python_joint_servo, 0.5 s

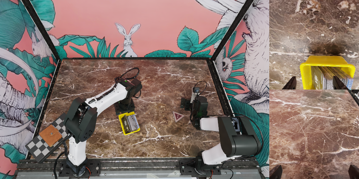R joints 1 91 23 38 9 -3, 379 -325 49, 86 -14 -50, -9 -99 11, 95. L joints -39 113 90 -72 -4 -56, 276 91 75, -4 11 -99, 28 -95 -11, 53. Camera -93 42 893, 54 -2 -84, -1 -100 1
right.servo_j([0.022, 1.580, 0.394, 0.666, 0.149, -0.044])
right.gripper.move(0.095)
left.servo_j([-0.688, 1.969, 1.565, -1.261, -0.062, -0.971])
left.gripper.move(0.053)

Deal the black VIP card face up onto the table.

left.servo_j([-0.690, 1.982, 1.526, -1.238, -0.077, -0.968])
